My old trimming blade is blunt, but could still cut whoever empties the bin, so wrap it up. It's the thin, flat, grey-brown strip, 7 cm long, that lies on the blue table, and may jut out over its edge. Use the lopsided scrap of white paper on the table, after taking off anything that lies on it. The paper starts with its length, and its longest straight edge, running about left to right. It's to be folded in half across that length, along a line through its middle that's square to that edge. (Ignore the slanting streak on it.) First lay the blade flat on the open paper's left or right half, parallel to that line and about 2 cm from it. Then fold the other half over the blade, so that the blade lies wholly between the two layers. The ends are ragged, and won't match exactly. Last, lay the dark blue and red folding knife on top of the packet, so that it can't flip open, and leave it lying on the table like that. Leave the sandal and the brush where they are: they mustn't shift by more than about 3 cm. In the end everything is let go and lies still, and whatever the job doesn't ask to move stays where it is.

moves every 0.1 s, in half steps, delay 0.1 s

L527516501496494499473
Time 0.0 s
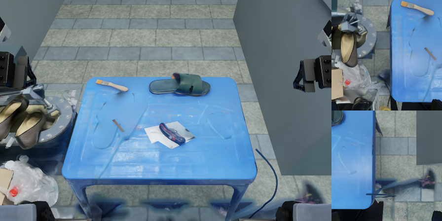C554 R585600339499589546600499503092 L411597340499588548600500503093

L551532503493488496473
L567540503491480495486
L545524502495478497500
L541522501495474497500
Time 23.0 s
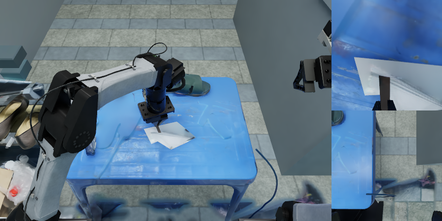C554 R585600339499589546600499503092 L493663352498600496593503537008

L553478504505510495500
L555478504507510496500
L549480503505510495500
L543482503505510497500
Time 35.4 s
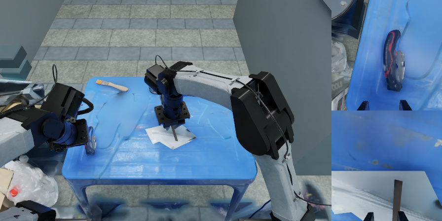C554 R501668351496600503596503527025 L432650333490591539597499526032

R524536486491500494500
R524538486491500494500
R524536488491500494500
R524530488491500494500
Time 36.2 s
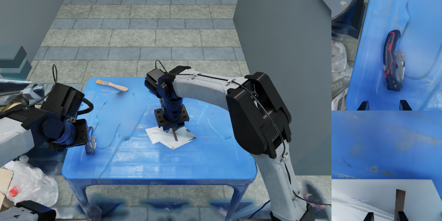C554 R501671350496600502596503527025 L432650333490591539597499526032

R523516490493500494500
R519514491495500497500
R512508493
R505502495
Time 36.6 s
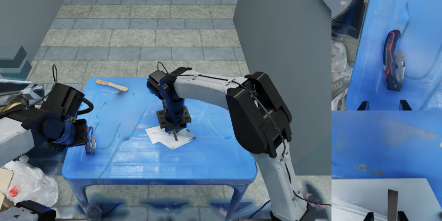C554 R504673349498600500596502526025 L432650333490591539597499526032

hold
hold
R501502498
R501504498
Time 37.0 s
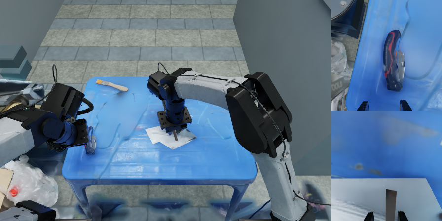C554 R504674349498600500596502527025 L432650333490591539597499526032

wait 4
R501502498500500500482
R501500498500500500482
R499502498500500500493
hold
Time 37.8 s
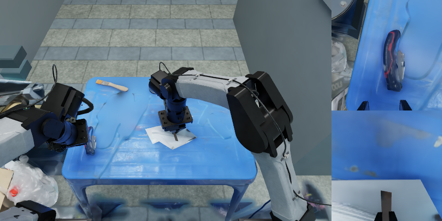C554 R505674350498600499597502526008 L432650333490591539597499526032

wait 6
R501494498
R500486500
R505486503
R509488506501498498500
R508488508
R505492505
R505496505
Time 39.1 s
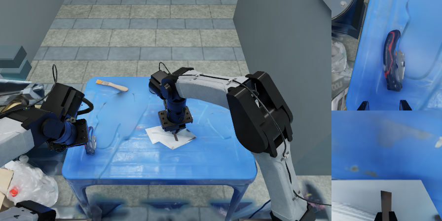C554 R505674350498600499596502527008 L432650333490591539597499526032

R505496505
R505496503
R505496503
R505496503
R505496503
R505496503
R505496503
R505496503
R505496505
R503490505
R503482505
R503474505
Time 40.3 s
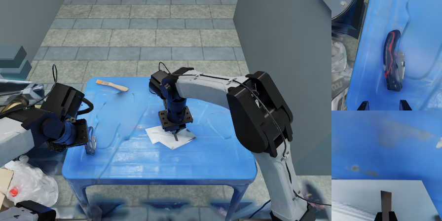C554 R505673350498600499596502528008 L432650333490591539597499526032

R502468507
R497470512
R492472516507500504500
R489472518509500505500
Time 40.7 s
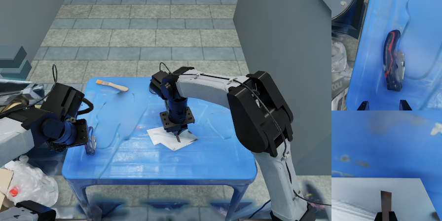C554 R507673348500600496596501528008 L432650333490591539597499526032

R489472518509500505500
R489472518509500505500
R489472518509500505500
R490474516507500504500
R493478513507500504500
R495484509
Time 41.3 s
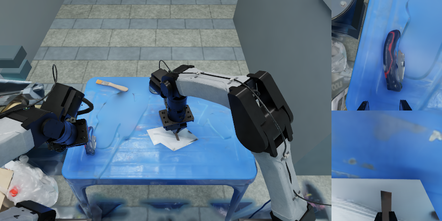C554 R505671349499600498596502528008 L432650333490591539597499526032

R498488506
R501490502
R501494502
hold
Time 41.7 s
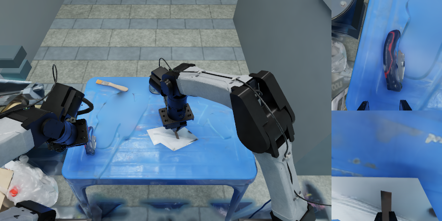C554 R505670350498600499596502528008 L432650333490591539597499526032

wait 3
R509502496
R514504493498502499500
R519506491499504498500
R518518488
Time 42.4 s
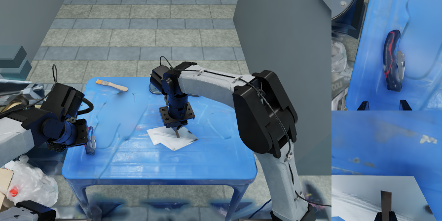C554 R506668350498600500596502527008 L432650333490591539597499526032

R511528489
R509528490
R509528490
R509530490
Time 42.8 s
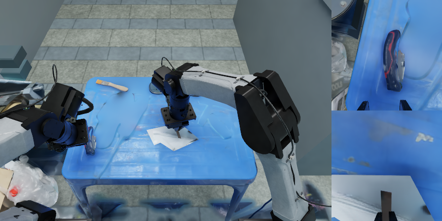C554 R507670350498600501596502527008 L432650333490591539597499526032

R509528490
R509524490495502497500
R509524490495502497500
R509524490
R509524490
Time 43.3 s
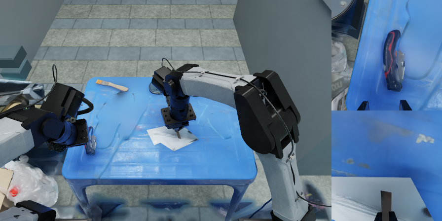C554 R507670350498600501596502527008 L432650333490591539597499526032

R507522489
R504516493
R502514494
R501512496
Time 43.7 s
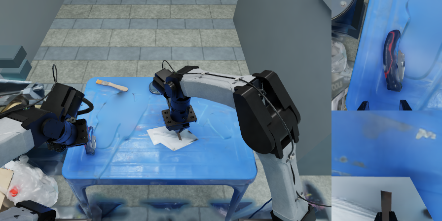C554 R508672349498600500596502527008 L432650333490591539597499526032

R501510496
R501510496
R501510496
R501508498
hold
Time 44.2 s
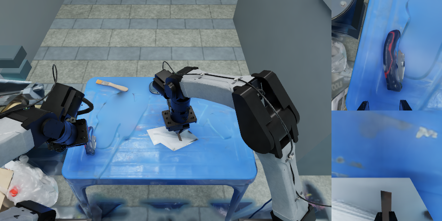C554 R508673349499600499596501526008 L432650333490591539597499526032

hold
hold
hold
R498498499500500500524
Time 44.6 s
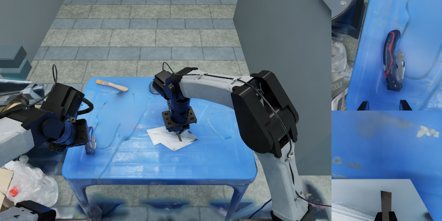C554 R508673349499600499596501526008 L432650333490591539597499526032

R498498499500500500524
R498498499500500500513
hold
hold
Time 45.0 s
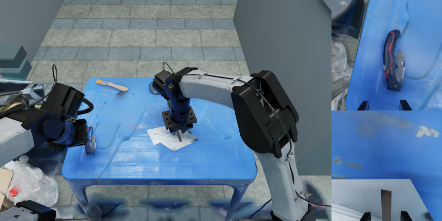C554 R508673349499600499597501526031 L432650333490591539597499526032

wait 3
R498470501
R496442499
R474432497513492507500
R452434493524486512500
R439438480529480514500
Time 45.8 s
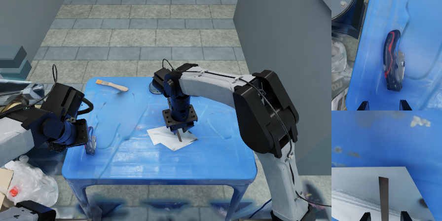C554 R507669348500600499596501527031 L432650333490591539597499526032

R440442470530478512500
R454454471527482509500
R477466484519490505500
R485468488517492505500
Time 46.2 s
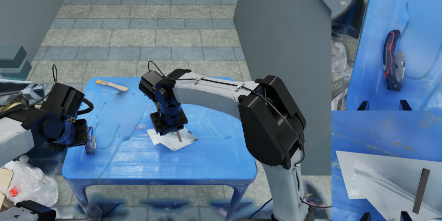C554 R498665343494599510593502538031 L432650333490591539597499526032

R484468490517492505500
R478464488517492505500
R478464488517492505500
R482464491517494507500
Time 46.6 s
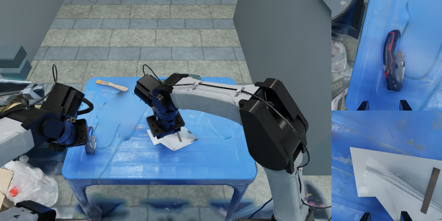C554 R495664342492599514591501541031 L432650333490591539597499526032

R486466492515494506500
R486466492515494506500
R486466492515494506500
R490468491513494506500
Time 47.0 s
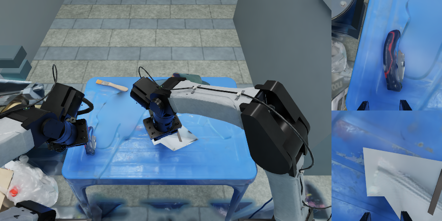C554 R492664341490598518590501544031 L432650333490591539597499526032

R495468495512496503500
R499470498510498503500
R498470499509498505500
R498470499509498505500
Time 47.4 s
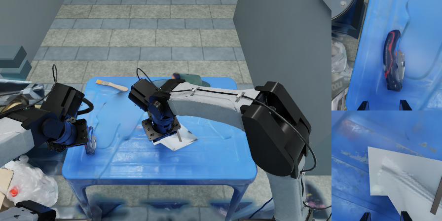C554 R492663340490598519590500544031 L432650333490591539597499526032

R498470499507498504500
R496474499507498504500
R498484499
R500496500
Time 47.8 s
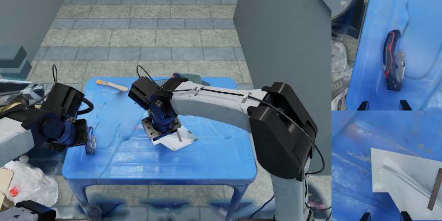C554 R492659340488597522589501545031 L432650333490591539597499526032

hold
hold
hold
R488524505
R478540511
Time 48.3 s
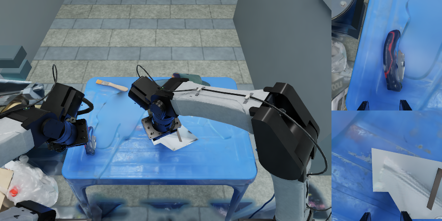C554 R491659341487596524589501545031 L432650333490591539597499526032

R478554511
R484564506495500495500
R486560507495500495500
R486548505495500495500
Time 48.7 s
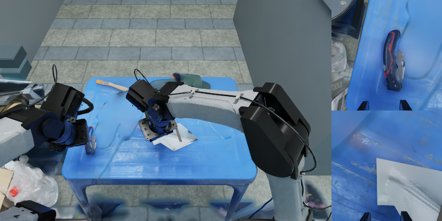C554 R488665342486596524589501545031 L432650333490591539597499526032

R488544505495500495500
R488536505
R488530507
R488528507
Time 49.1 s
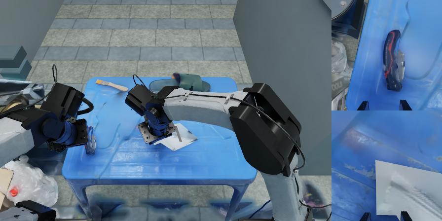C554 R488669342488597523589500545031 L432650333490591539597499526032

R490532506
R495538503
R498536499
R499532498
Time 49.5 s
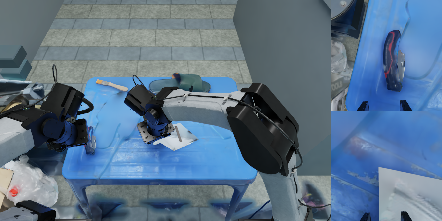C554 R487670343486596524589501545031 L432650333490591539597499526032

R501530496
R501530496495500495500
R503530497495500495500
R503530497495500495500
R501524498
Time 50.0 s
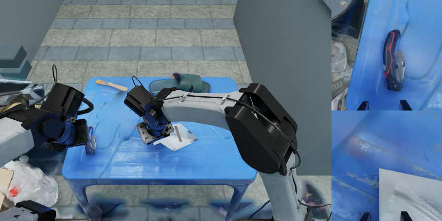C554 R487672343488597523589500546031 L432650333490591539597499526032

R498512499
hold
hold
R496500501
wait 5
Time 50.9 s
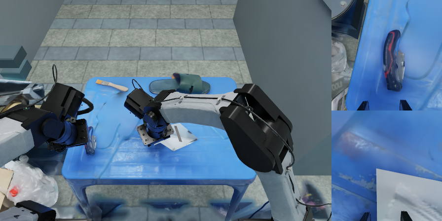C554 R487674343489597522589500546031 L432650333490591539597499526032

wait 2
R500498500499500502495
R500498500499500502495
R500500500499500502495
R499500498499500502495
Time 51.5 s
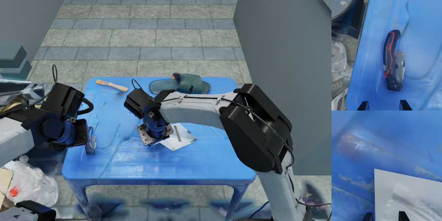C554 R487674343489597523589500545026 L432650333490591539597499526032

R501500498499500502495
R501500496498500499495
R503500497498500499495
R503500497498500499495
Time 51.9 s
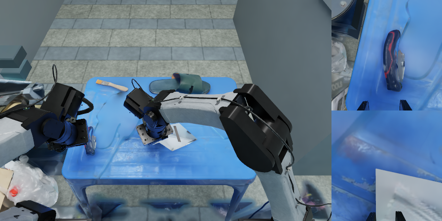C554 R486674343488597523589501546019 L432650333490591539597499526032

R504500499500500500495
R504500499501500498495
R506500500501502498495
R506500502501502498495
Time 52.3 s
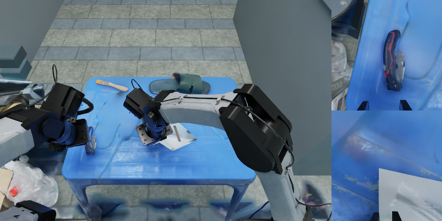C554 R486674343487597522589501546013 L432650333490591539597499526032

R508500502501502498495
R508500502501502498495
R508500502501502498495
R508500502501502498495
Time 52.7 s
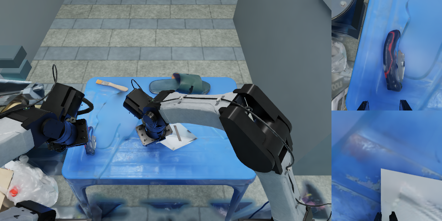C554 R486674342487597522589502546008 L432650333490591539597499526032

R508500502501500498495
R506500502501500498507
R506500500
hold
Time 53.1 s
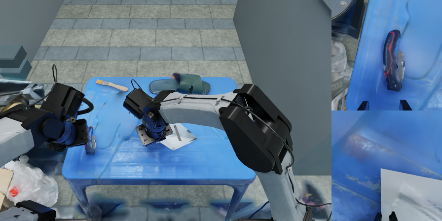C554 R486674342487597522589501546009 L432650333490591539597499526032

hold
R502480501507500506504
R500460500510502515500
R501442502511506528500
R496424507512510542500
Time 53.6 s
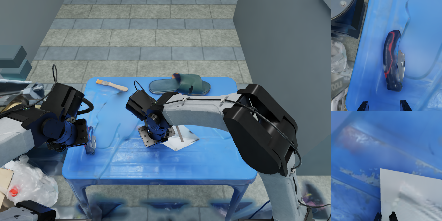C554 R488673341485596525589502545009 L432650333490591539597499526032

R499418512507512552500
R505424512502512556500
R511440507495512557500
R514450502491510556500
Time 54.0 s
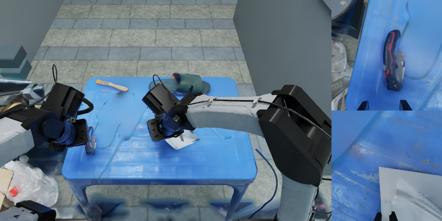C554 R492664344465588533590521538009 L432650333490591539597499526032

R501460496491504541500
R487466493492498529500
R476470496495496519500
R476470496498496516500
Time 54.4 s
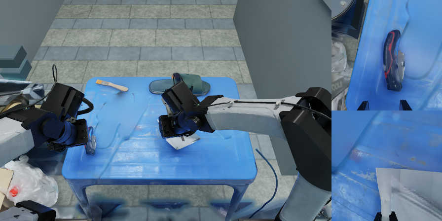C554 R495662344456584531588534533009 L432650333490591539597499526032

R475470500500496515500
R477470500500496515500
R481472503501496513500
R486476505502498509500
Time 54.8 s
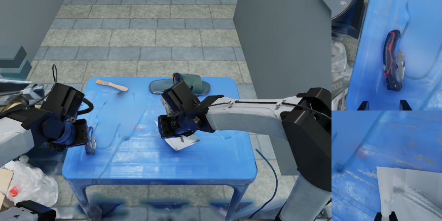C554 R493661343452583530586537534008 L432650333490591539597499526032

R490484506503498505500
R492488506
R494490507
R496490507
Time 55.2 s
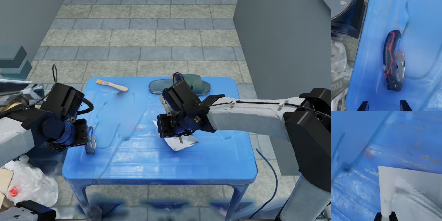C554 R493660343451582529586539534008 L432650333490591539597499526032

R496492507
R497494505
R499498504
hold
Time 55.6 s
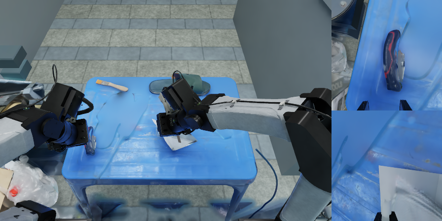C554 R492659344450581530585539535008 L432650333490591539597499526032

hold
hold
R512500503498504508500
R521498506496506515500
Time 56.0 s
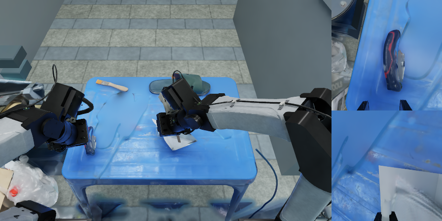C554 R492658345449580531585540535008 L432650333490591539597499526032

R525504498493504513500
R531520485487504509500
R528528481485502510500
R530528481485504510500
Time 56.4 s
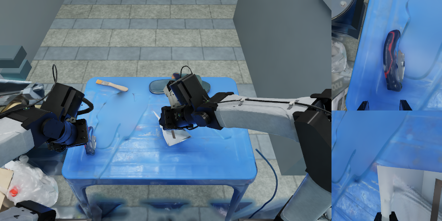C554 R494655348443575534581548533008 L432650333490591539597499526032

R524526479486502507500
R522524479486502507500
R522524479487502509500
R528524481487504509500
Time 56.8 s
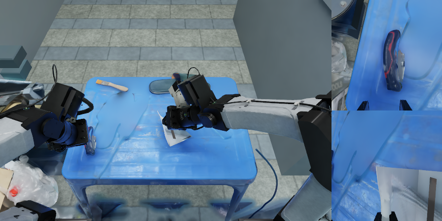C554 R496654349439571534579553531008 L432650333490591539597499526032

R526526480485504509500
R520526478486502505500
R514526477487500501500
R512526476488500499500
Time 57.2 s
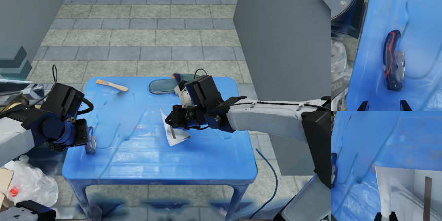C554 R498654349436569533577557528008 L432650333490591539597499526032

R511526480490500497500
R511526480490500497500
R511526480490500497500
R510522484492500498500
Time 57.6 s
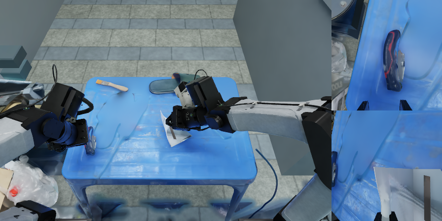C554 R499656347436570532577558527008 L432650333490591539597499526032

R507514489
R503508495
hold
hold
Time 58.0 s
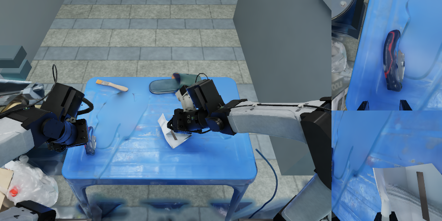C554 R500657346436571530577558526008 L432650333490591539597499526032

hold
R510504503497502503500 L500500500500500500533
R517506505496502507500 L500500500500500500533
R523506506495504511500 L500500500500500500517
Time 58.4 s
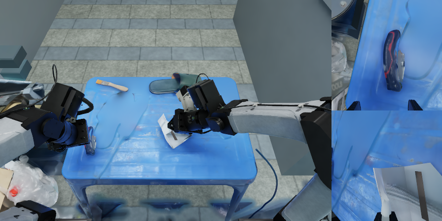C554 R501658347436571530577559524008 L432650333490591539597499526064

R522504504494502513500
R520502501494502515500
R518500503494502513500
R516502500493502511500
